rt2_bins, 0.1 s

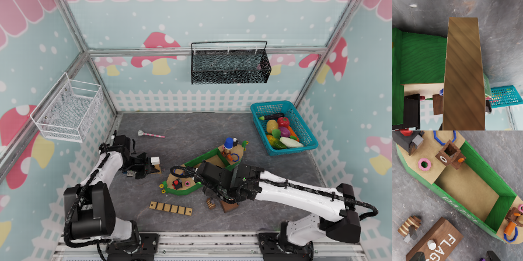R 178 -4 226, 52 23 -83, 83 -36 42, 48. L 274 227 124, 19 -66 -73, 98 12 14, 16. Camera -118 47 886, 63 0 -78, 0 -100 0

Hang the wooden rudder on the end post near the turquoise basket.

0 130 129 133 123 125 138 124 133 124 131 132 122 119 255
